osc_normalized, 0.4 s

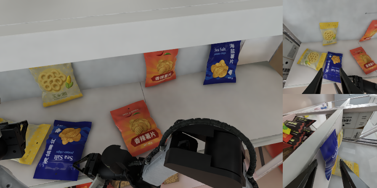R 179 246 33, 25 89 -38, 10 37 92, 55. L 201 347 280, 86 3 -52, 4 -100 0, 40. Camera -63 69 682, 64 -5 -76, -8 -100 0

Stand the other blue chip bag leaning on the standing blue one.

[0.018, 0.164, -0.031, 0.007, 0.004, -0.004, -0.17, 0.000, 0.000, 0.000, 0.000, 0.000, 0.000, 0.14]
